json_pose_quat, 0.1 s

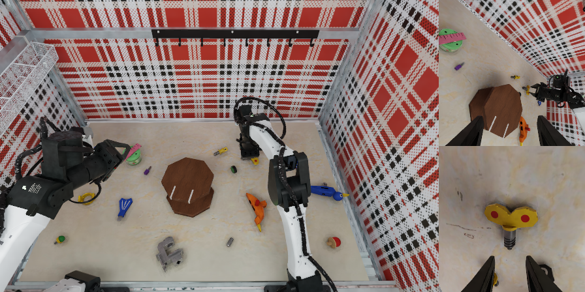R 508 -192 64, 26 -7 -96, -97 -5 -26, 35. L 309 204 318, 79 -32 -52, 19 -67 72, 55. Camera -124 -61 876, 64 -1 -77, -1 -100 1
{"right": {"position": [0.508, -0.192, 0.064], "rotation": [0.067, -0.715, 0.686, -0.117], "gripper": 0.035}, "left": {"position": [0.309, 0.204, 0.318], "rotation": [0.312, 0.832, 0.258, 0.378], "gripper": 0.055}}

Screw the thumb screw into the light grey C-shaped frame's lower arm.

{"right": {"position": [0.511, -0.193, 0.056], "rotation": [0.067, -0.716, 0.686, -0.111], "gripper": 0.034}, "left": {"gripper": 0.056}}
